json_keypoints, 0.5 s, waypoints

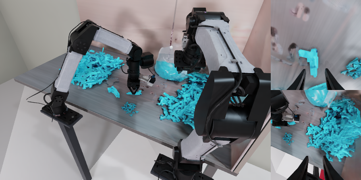R 257 -189 268, 44 21 -87, 42 -91 -1, 33. L 317 73 29, -2 1 -100, -90 -45 1, 43. Camera -314 -297 602, 68 39 -62, 50 -87 0
{"right": {"points": [204.0, -214.8, 372.2, 245.8, -165.3, 267.7, 268.3, -213.6, 267.4]}, "left": {"points": [318.9, 72.1, 149.0, 289.1, 58.9, 29.3, 345.0, 86.7, 28.6]}}

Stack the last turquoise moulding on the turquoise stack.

{"right": {"points": [204.1, -214.8, 372.3, 246.1, -165.0, 268.0, 268.7, -213.6, 267.7]}, "left": {"points": [318.8, 71.6, 134.0, 290.3, 58.2, 14.0, 347.2, 86.6, 14.1]}}
